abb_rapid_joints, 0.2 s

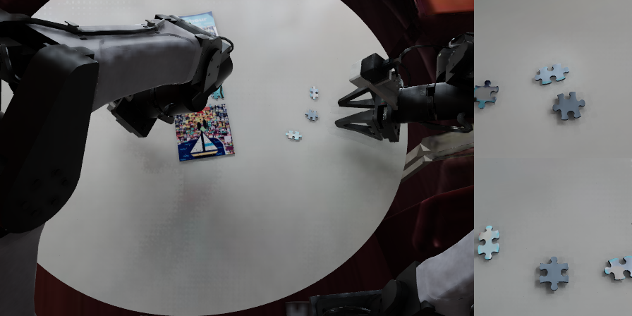R joints -25 112 63 -47 -52 -97, 338 -252 34, 27 75 -60, 94 -35 -1, 41. L joints -35 129 90 -69 -50 -106, 371 151 39, 29 74 -61, 90 -43 -9, 6. Camera 49 -6 545, 38 -8 -92, -9 -99 5
T_ROB_R: MoveAbsJ [-24.6,112.2,63.4,-46.8,-52.1,-97.4], vmax, fine, tool0;
T_ROB_R: g_MoveTo 41.0;
T_ROB_L: MoveAbsJ [-34.7,128.6,90.2,-68.5,-49.9,-105.8], vmax, fine, tool0;
T_ROB_L: g_MoveTo 6.1;

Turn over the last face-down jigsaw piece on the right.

T_ROB_R: MoveAbsJ [-25.0,112.4,64.5,-49.5,-54.5,-98.5], vmax, fine, tool0;
T_ROB_R: g_MoveTo 42.2;
T_ROB_L: MoveAbsJ [-34.6,129.2,89.8,-66.1,-53.7,-108.4], vmax, fine, tool0;
T_ROB_L: g_MoveTo 4.8;
